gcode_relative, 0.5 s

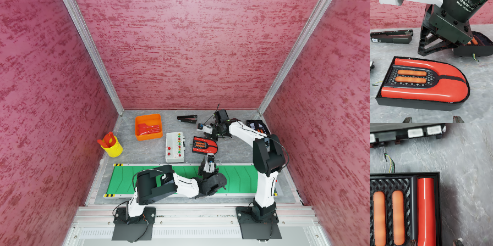R 431 -77 95, 25 51 -82, 97 -18 18, 29. L 256 -70 121, 97 -10 -21, -11 -99 0, 34. Camera -120 67 892, 64 -1 -77, -1 -100 1

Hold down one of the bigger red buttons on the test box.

T1 G91 G1 X-78.2 Y-51.5 Z31.2 A10.8 B-5.9 C-10.3 S33.5
T2 G91 G1 X10.5 Y2.1 Z4.9 A5.5 B2.6 C-2.2 S0.0
